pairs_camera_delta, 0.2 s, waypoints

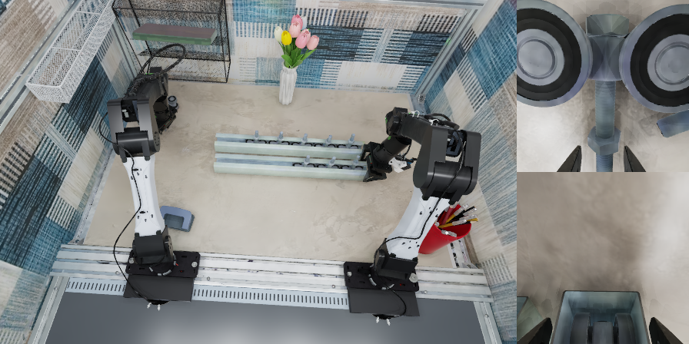R 359 -7 1000, -26 48 83, -5 86 -51, 74. L -346 -157 1082, -19 42 89, 50 -74 46, 31. Camera 877, 2 -51 -86

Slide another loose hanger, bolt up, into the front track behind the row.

R: position x=+0 y=+0 z=+0 grip=-29 | L: position x=+0 y=+0 z=+0 grip=-31
